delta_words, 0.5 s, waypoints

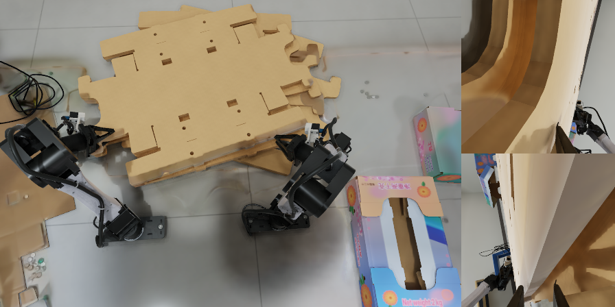R 193 920 407, -69 40 61, 30 92 -26, 23. L -364 934 426, 75 43 51, 33 -90 27, 24. Camera 1007, 3 93 36, 100 -4 0

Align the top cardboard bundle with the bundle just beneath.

R left 1 down 11 near 1 tipnear 1 tipleft 1 open 15 L left 1 up 7 away 7 tipaway 3 ccw 1 tipright 2 open 13
